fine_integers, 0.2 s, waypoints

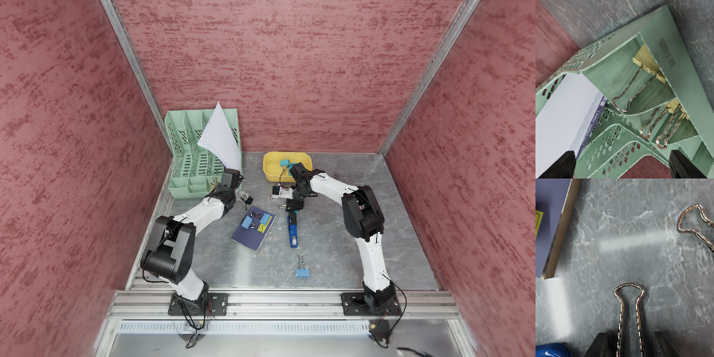R 394 -34 15, 1 38 -93, 99 -14 -4, 37. L 438 237 129, 79 19 -58, -58 53 -62, 73. Camera -118 71 886, 61 -1 -79, 0 -100 1
39399,-3375,1497,-21466,-18485,-3760,3652,43844,23700,12897,-11512,18933,-3519,7272

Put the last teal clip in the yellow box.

39491,-3487,1300,-21522,-18549,-3713,240,40619,20682,13994,-11246,20333,-3773,7292
